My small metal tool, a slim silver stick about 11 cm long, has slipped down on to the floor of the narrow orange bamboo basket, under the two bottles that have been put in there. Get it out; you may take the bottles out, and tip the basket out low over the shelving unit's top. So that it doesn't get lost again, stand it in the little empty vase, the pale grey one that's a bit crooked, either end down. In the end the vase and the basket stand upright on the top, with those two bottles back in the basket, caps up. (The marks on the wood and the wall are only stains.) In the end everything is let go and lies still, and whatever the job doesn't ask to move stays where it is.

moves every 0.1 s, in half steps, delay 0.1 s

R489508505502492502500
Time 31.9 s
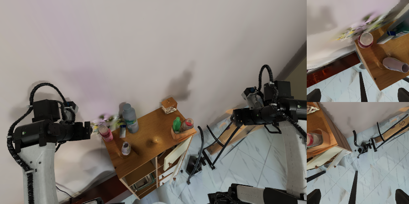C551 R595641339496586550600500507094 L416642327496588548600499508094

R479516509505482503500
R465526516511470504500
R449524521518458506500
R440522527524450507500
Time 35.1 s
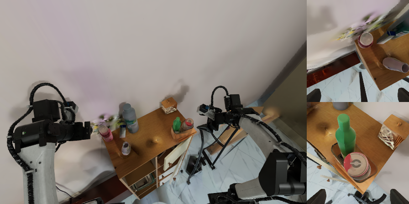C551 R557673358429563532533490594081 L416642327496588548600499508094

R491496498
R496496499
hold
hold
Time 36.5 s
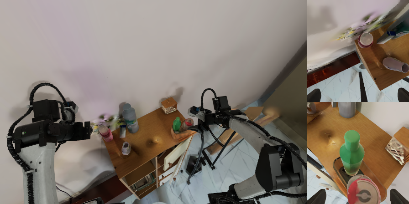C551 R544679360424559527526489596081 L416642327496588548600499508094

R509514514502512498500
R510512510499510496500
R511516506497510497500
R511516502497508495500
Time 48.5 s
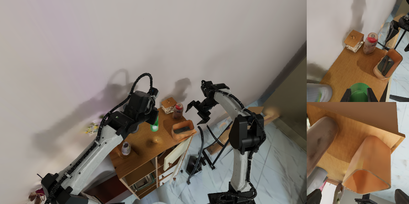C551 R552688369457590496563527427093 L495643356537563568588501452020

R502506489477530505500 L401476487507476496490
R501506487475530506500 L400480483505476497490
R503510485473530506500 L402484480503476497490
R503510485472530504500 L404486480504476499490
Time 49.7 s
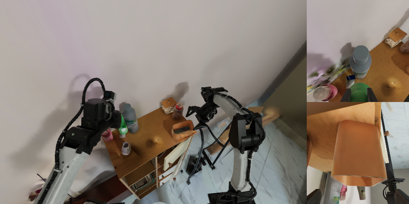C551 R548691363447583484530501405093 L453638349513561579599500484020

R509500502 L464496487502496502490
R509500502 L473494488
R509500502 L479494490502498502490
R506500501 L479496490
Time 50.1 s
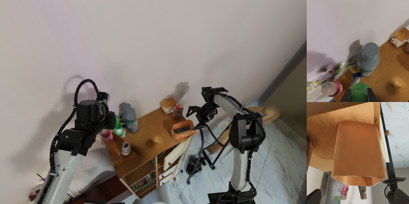C551 R549691363446583484529500404093 L447638348510561579599500487020

L481496490502498502490
L479494490
L482494492504498501490
L488494492
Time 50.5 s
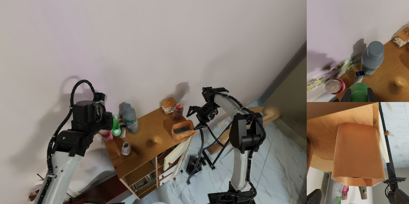C551 R549692363446583484528500404093 L444638347508561579599500489019

L495494495
L497494497
L497494497
L497494497
L497494497
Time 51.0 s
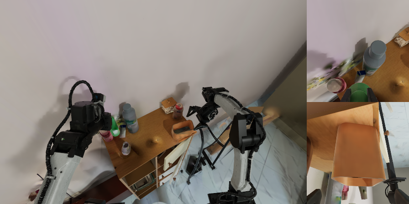C551 R549692363446583484528500404093 L443639347508561579599500490019

L498492498
L500492500
L501494504
L501496504
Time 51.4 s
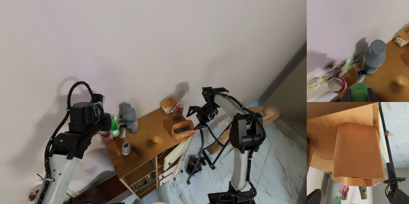C551 R549692363446583484528500404093 L443638346508560579599500490019

L501496504
L501496504
L501498504
hold
hold
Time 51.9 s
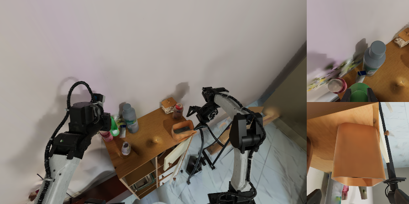C551 R549692363446583484528500404093 L443638346508560580599501489019

hold
hold
R496510499499498506500
R491520496497496515500
R484536493491496526500
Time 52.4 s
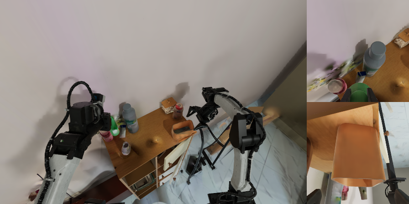C551 R549692363446583484528500404093 L443638346508559580599501489019

R480548494490496537500
R477562497485496544500
R472568496484496549500
R469562499487498552500
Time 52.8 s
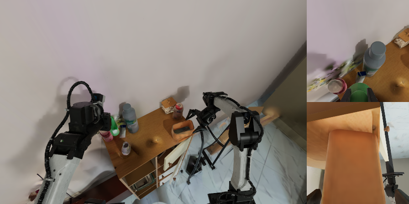C551 R548699362436574479530498405093 L443638346508559580599501489019

R469556497489498554500
R473532500492500541500
R480514500496500528500
R486498503500502518500
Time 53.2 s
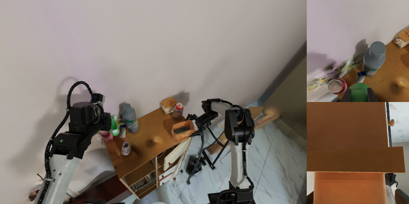C551 R546708361424559474531498405093 L443638346508559580599501489019

R488494503499502515500
R492496502498502511500
R494498499496502509500
R496500499495502507460
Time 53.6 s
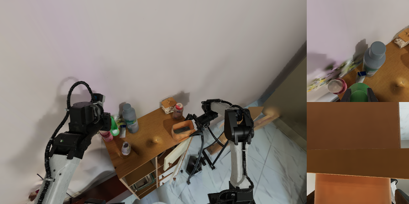C551 R545707361421556474531501405093 L443638346508559580599501489019

R498502498495502505460
R500504498496500501460
R500504498496500499460
R500504498496500499460
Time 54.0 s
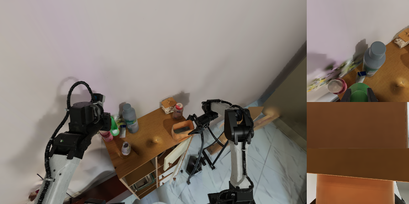C551 R544707362419553475530502405070 L443638346508559580599501489019

R500504498498500498460
R499478496499496496490
R497452495499492494490
R483434496506488482490
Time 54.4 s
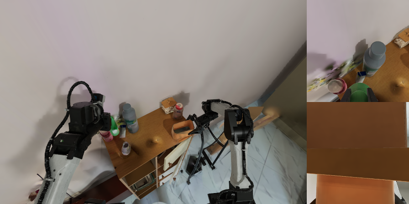C551 R545706362419553474531500405070 L443638346508559580599501489019

R468424495514482472490
R455428489520480461490
R453418490525482456490
R458418497531486454490
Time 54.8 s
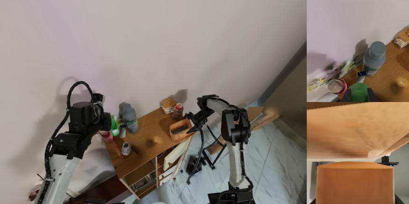C551 R539702361429563468540499408070 L443638346508559580599501489019

R466422503533488454490
R470434504535490454490
R472440504535490455490
R475440499537490455490
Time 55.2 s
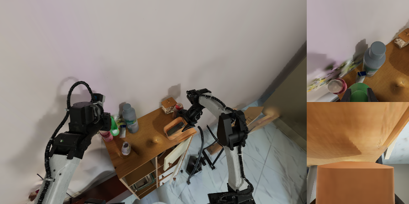C551 R531696359448580471550500413070 L443638346508559580599501489019

R476438503542490456490
R480436502544490458490
R482436504546490459490
R485438507549490461490
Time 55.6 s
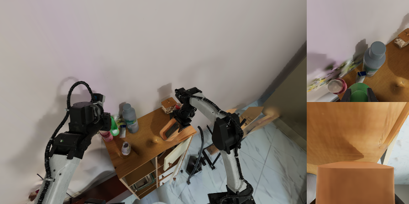C551 R525694357469592477558500419070 L443638346508559580599501489019

R486440511551492460490
R483440518553492462490
R483440524555492463490
R481442533556492465490
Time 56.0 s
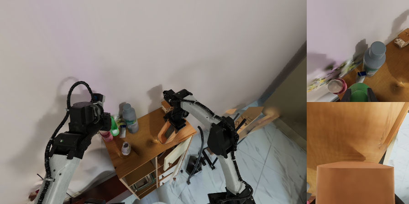C551 R520692355490599490566499425070 L443638346508559580599501489019

R482450541556492465490
R482458547558492467490
R480472551558492465490
R479482554558492465490
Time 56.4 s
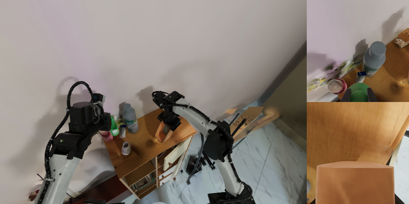C551 R516688356505599510573503432070 L443638346508559580599501489019

R472478561561492470490
R471468566564490474490
R468460568569490479490
R468456562571490480490
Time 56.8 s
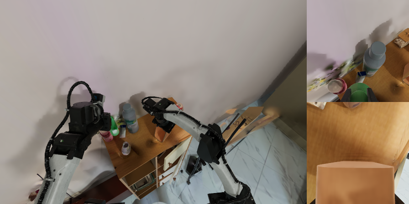C551 R511691359519594529579503439070 L443638346508559580599501489019

R471458553573490480490
R477454536574492484490
R479436527577494489490
R500500500500500500490
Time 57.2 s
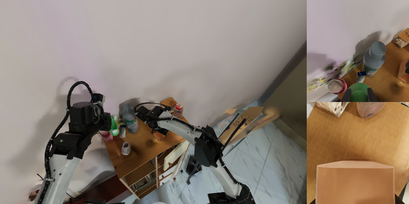C551 R508694360526586544583504445070 L443638346508559580599501489019

R500500500500500500490
R491500506489502506490
R502500510
R500500508
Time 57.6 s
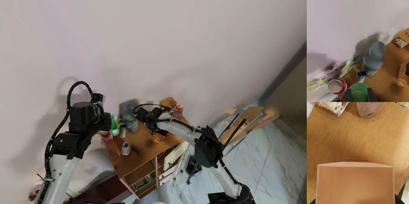C551 R507694359526585545584502446070 L443638346508559580599501489019

R500500508
R500500508
R500500508
R500500508
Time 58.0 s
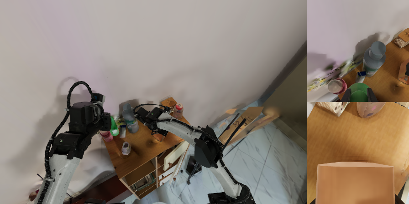C551 R507694359526585545584502446070 L443638346508559580599501489019

R500500508
R500500508
R500500508
R493484516509502504490
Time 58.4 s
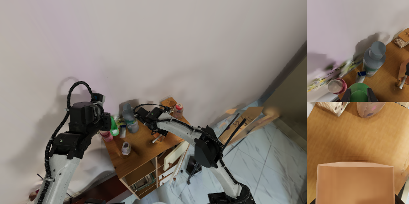C551 R507694359526585545584502446070 L443638346508559580599501489019

R489468525517502504490
R482448532530502506490
R478426542542504507490
R480422539552502505490
R483418534560502501490
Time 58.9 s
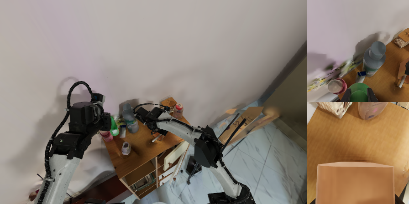C551 R507693360527584548584504446070 L443638346508559580599501489019

R486422521562500501490
R488414513562500503490
R495416513562502505490
R495418515562504505490
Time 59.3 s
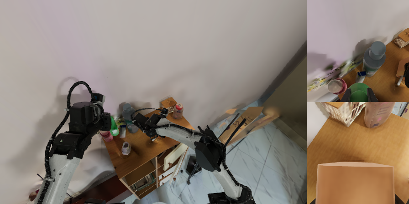C551 R506693359528574561587508451070 L443638346508559580599501489019

R497418515564504504490
R497418515564504504490
R506426527564504502490
R513432540562506501490
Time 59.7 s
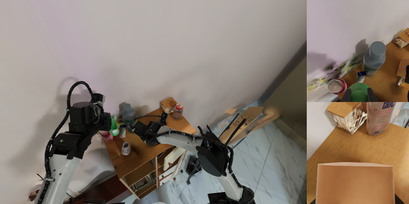C551 R506692357528562574588514455070 L443638346508559580599501489019

R511434543554506503490
R511438543546506502490
R513442540538506504490
R516444537534506505490
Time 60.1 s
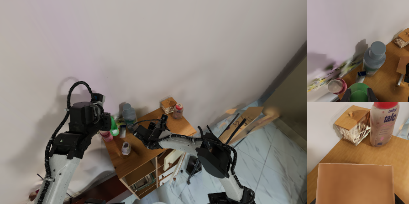C551 R507692360528549583590518459070 L443638346508559580599501489019

R518448535529508504490
R517450531528508504490
R517452529527508502490
R516454527527506502490
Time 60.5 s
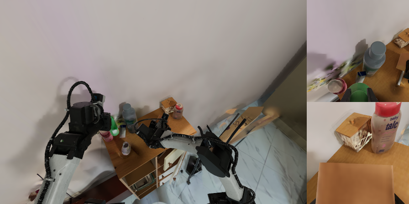C551 R508692364528544585590520460070 L443638346508559580599501489019

R515454521523506503490
R514454517521508504490
R513456514517508504490
R511456512517508504490
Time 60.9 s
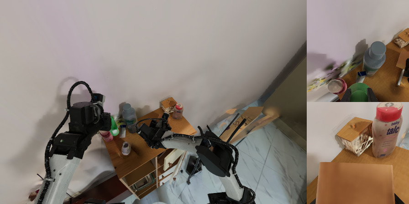C551 R509692366529541587590520461070 L443638346508559580599501489019

R508454508517506504490
R506456507518506506490
R506456507517506504490
R503456505515506505490
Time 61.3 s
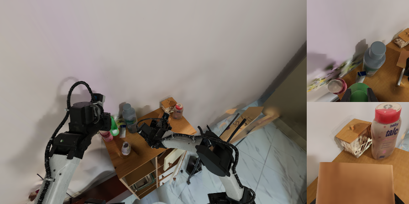C551 R510692366529539587590520461070 L443638346508559580599501489019

R503460505511504506490
R501466504510504506490
R498478502505502505490
R498492500
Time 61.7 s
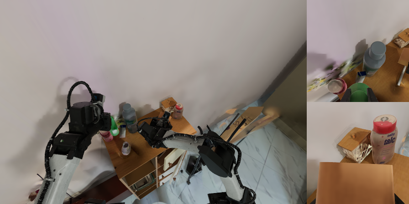C551 R510687367531535589589524460070 L443638346508559580599501489019

hold
R496502501
R496502501
R496502501
R496502501
R498504500
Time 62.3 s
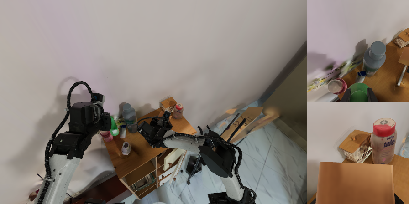C551 R510686367531534589588524460070 L443638346508559580599501489020

R498506500
R498508500
R498506500
R498508500
R498508500
R498508500
R500508500
R500508500
R500508500505498495490
R500510500510498490490
R504514499519500482490
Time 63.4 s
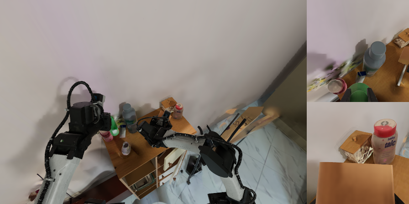C551 R510685368530534589588526460070 L443638346508560580599501489020

R510514500527502472490
R510510500523502475490
R506506499517502482490
R507496496503502495490
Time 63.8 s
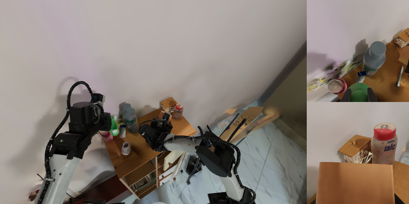C551 R511688369532524592590522463070 L443638346508560580599501489020

R515492493493504506490
R523492485479504515490
R527484484469504525490
R530476479463504535490
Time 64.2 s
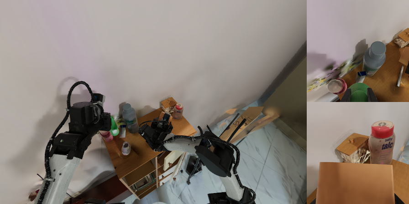C551 R512689368533528590590521461070 L443638346508560580599501489020

R536474478461504537490
R537484472457504538490
R534494468455502536490
R530500467455500536490
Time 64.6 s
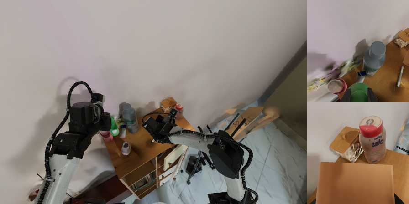C551 R517685366528549582584529454070 L443638346508560580599501489020

R527500465455500538490
R525496466455500538490
R522494469456500540490
R520494469456500540490
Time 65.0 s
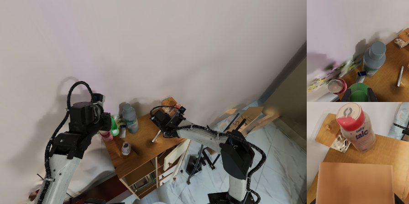C551 R522685363520569569577532445070 L443638346508560580599501489020

R518492469456500540490
R514492470456498540490
R512490471456498540490
R510490471456496542490
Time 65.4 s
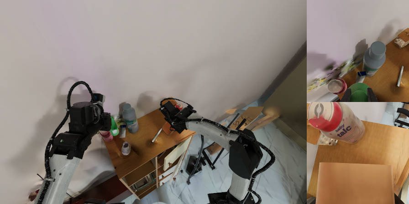C551 R527686362509585552569533435070 L443638346508560580599501489020

R510488471456496542490
R508488472458496544490
R505488474458494544490
R503492477458494544490
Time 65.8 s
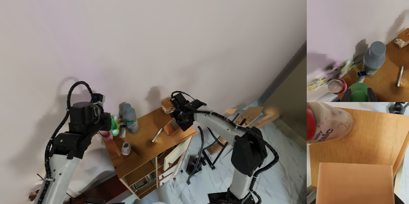C551 R532686361494594534560531426070 L443638346508560580599501489020

R504496479458492544490
R502506481456490542490
R502520479452488541490
R500528480452488541490
